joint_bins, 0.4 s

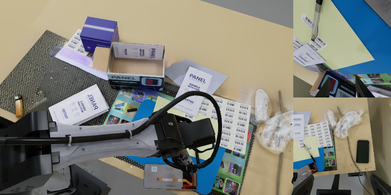R joints -13 77 99 -85 -6 -12, 273 -271 307, 47 1 -88, 2 -100 0, 92. L joints -47 94 66 -53 -20 71, 262 37 90, 36 13 -93, -85 45 -26, 37. Camera 69 -6 780, 35 20 -92, 50 -87 0

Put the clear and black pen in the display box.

128 128 128 128 128 128 255 130 172 181 106 158 177 100
